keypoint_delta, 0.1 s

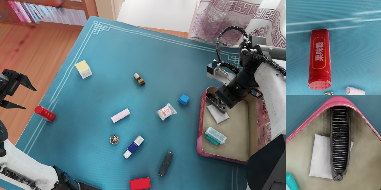R 286 601 262, 0 100 3, 80 -1 60, 51. L -374 562 249, 35 94 -4, 34 -9 93, 61. Camera 699, 0 91 42, 100 0 0

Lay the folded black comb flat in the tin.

R500498500498501499506499504 L496501494503502493505491477
